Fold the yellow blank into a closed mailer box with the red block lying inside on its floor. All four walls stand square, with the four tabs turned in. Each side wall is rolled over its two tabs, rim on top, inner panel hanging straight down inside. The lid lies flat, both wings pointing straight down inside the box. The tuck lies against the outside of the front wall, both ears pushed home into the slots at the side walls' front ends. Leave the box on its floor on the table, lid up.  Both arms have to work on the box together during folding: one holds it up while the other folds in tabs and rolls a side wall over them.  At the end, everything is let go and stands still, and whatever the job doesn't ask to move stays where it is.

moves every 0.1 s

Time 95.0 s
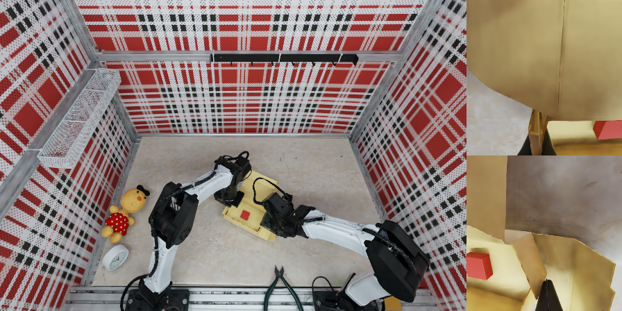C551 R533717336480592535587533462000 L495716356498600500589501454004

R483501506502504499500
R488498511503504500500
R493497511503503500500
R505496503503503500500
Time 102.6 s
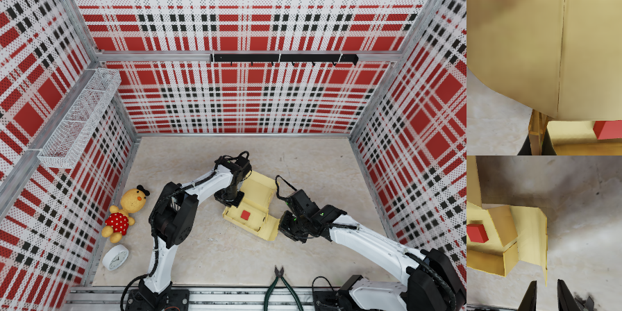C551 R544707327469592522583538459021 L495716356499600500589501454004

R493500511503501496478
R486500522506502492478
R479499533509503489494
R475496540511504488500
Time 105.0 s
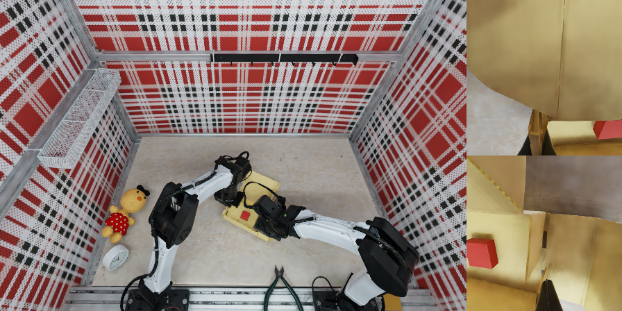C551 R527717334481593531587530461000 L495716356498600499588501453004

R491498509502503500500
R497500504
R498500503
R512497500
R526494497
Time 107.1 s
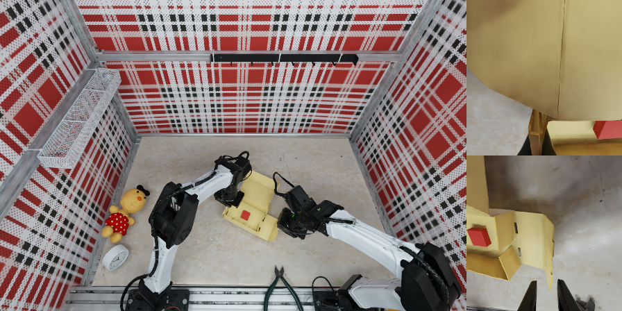C551 R543707329470593521584536460021 L495716356499600500588501453004

R502501494
R502501495
R502501496
R501500497
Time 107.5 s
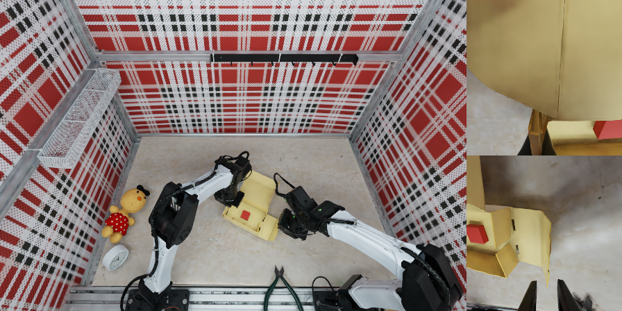C551 R544707328469593519585536461021 L495716356499600500588501453004

hold
hold
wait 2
R501502502507503501506
R501504503513506501506
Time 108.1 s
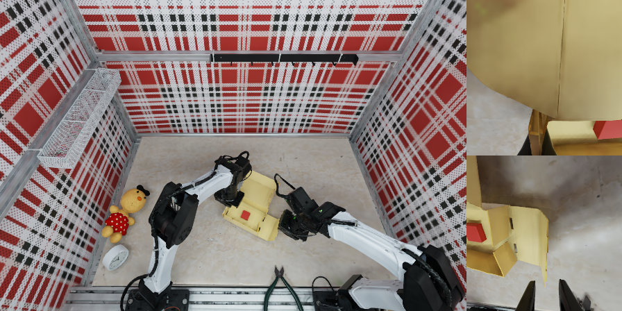C551 R545708327469593521585536461025 L495716356499600500588501453004

R502505506519509501500
R498502512523511502500
R497500518526513503500
R498499520527514503500
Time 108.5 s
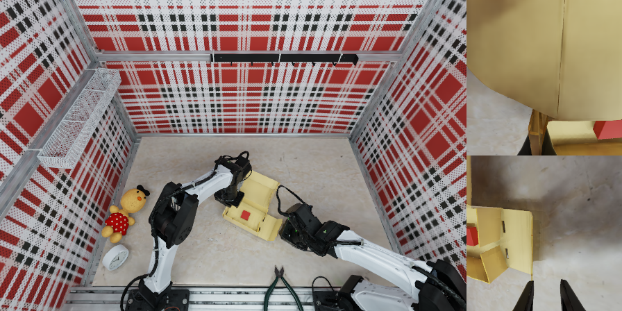C551 R546712325472588538584542464027 L495716356499600500588501453004

R498497522527515504500
R498494523528516505500
R497491521522513505500
R497488519516511506500
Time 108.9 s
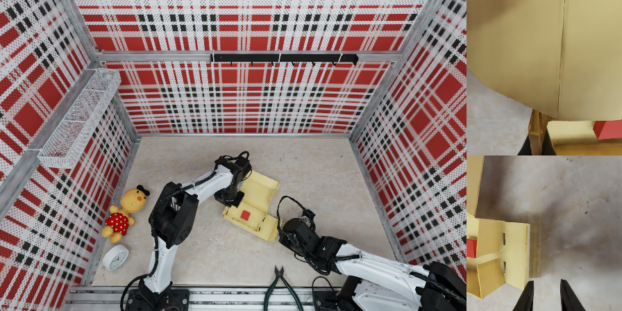C551 R546715327476579556581548467027 L495716356499600500588501453004

R496485517511508506500
R496488513507506505500
R494498511505505503500
R491506511504504502500
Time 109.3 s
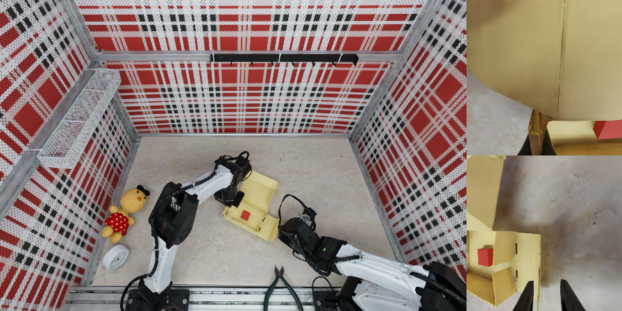C551 R546713330476575562578553467027 L495716356499600500588501453004

R490510510503503502500
R491510508502502502500
R491506508503502502500
R491505508503502502500
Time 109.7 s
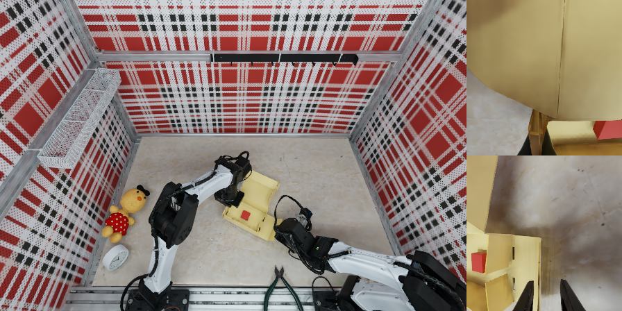C551 R544716332477575562578553466027 L495716356499600500588501453004

R491506507502502502500
R492506507
R492506506
R493504505
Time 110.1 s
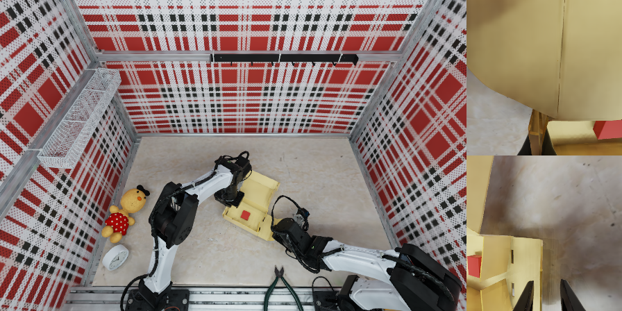C551 R542719333477574563578553466027 L495716356499600500588501453004

R494502504
R496500503
R497500503
R498501502
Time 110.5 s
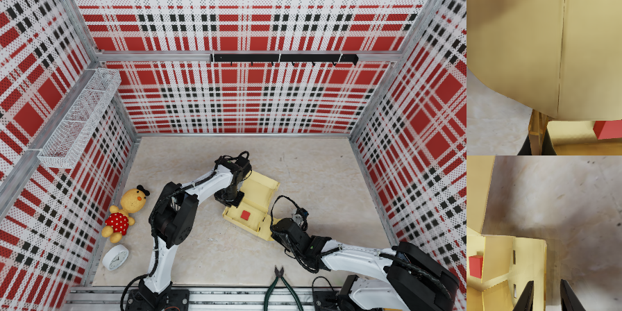C551 R541719333476574563577554466027 L495716356499600500588501453004

R498501502
R499501502
R499500502501501500473
R499499501501500500473
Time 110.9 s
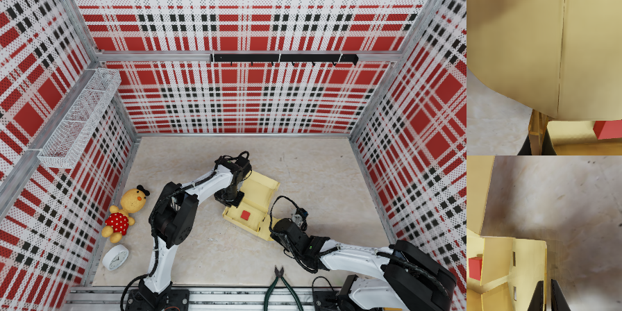C551 R541719334477573564576554466005 L495716356499600500588501453004

R499499501500500500491
hold
hold
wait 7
R499496500497500493499
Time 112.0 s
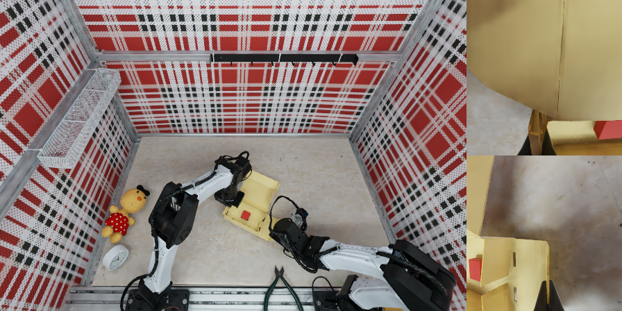C551 R541719334477574564577554465001 L495716356499600500589501453004

R498494500493500486499
R497492501491501481499
R499492499490501480499
R500492498490501480499 L503500498
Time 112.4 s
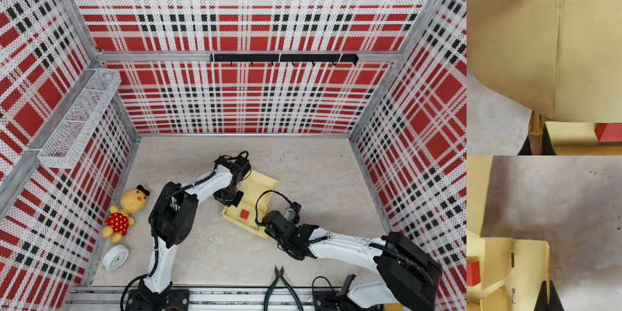C551 R539716335492582557585535461001 L494716357497600501589503454004

R500491497490501480499 L504500497
R499491497490502480499 L504500497
R499492497490502480499 L503500497
R500492496493502487499 L503500497
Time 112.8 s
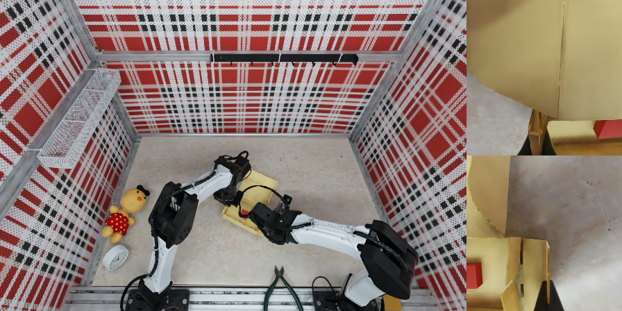C551 R536713337508587549589515458001 L494716357497600501589503455004

R501492496496501493499 L503500497
R500491497499501499499 L503500497
R495491499501500502499 L501500498
R490490502503500506499
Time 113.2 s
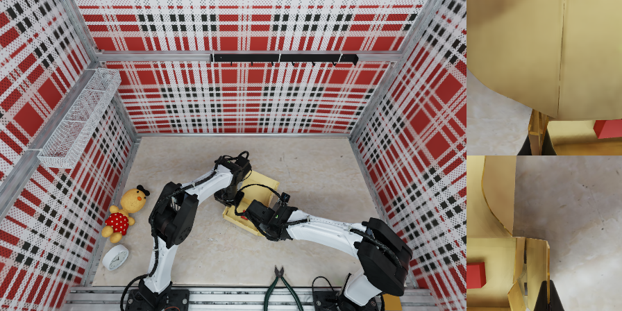C551 R536711336512588547590511457001 L495716356499600500589501454004

R486489504504500508499
R482489506505500510499
R478488508506500511499
R480489508505500511499
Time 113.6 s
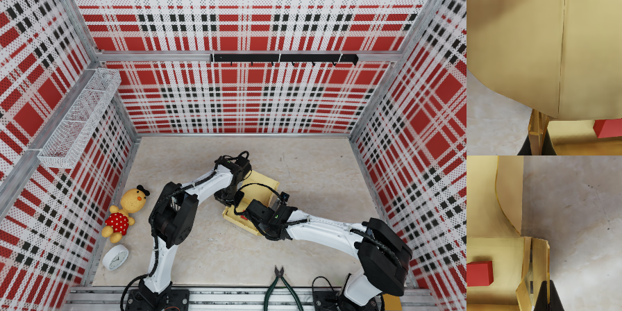C551 R534710337509587549589515457001 L495716356498600500589502454004

R483490506504500509499
R488493503503500507499
R492495501502500505499
R494496500501500504514
